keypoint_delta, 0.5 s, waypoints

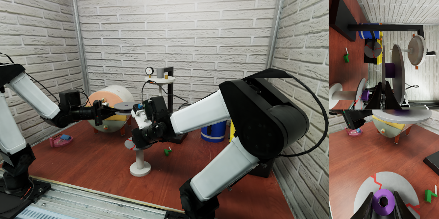R -100 322 603, -52 52 68, 79 0 61, 31. L -212 260 735, 98 1 20, 0 -100 1, 4. Camera 462, 0 32 95, 100 0 0

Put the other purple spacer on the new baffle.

R461386529547496544548496515 L500500500500505500500496500
